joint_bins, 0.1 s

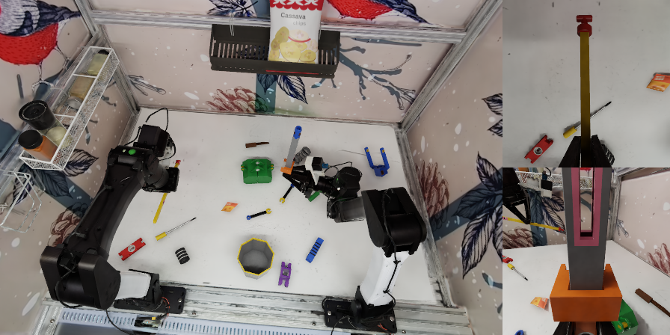R joints 12 115 44 76 -63 3, 380 -76 158, 27 96 2, 96 -27 1, 16. L joints -5 79 74 -69 0 -4, 285 281 191, 26 0 -97, 0 -100 0, 7. Camera -92 14 935, 53 3 -85, 8 -100 1

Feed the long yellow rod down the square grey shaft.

128 128 128 128 128 128 0 124 126 131 130 126 127 0
